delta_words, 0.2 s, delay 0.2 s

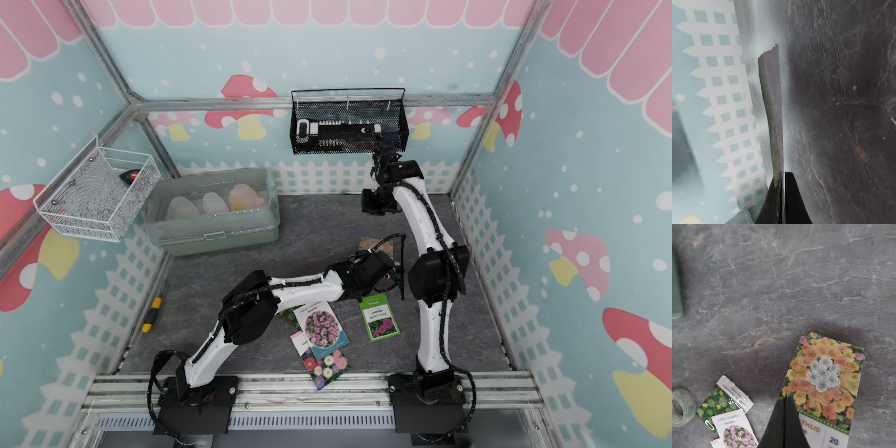R 108 666 576, -24 92 30, 97 22 8, 0. L 103 778 485, 17 53 83, -9 85 -52, 3. Camera 889, 0 78 62, 100 0 0

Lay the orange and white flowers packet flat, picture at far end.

R left 1 down 6 tipnear 1 L right 1 down 5 near 4 tipaway 1 ccw 5 tipleft 2 close 3
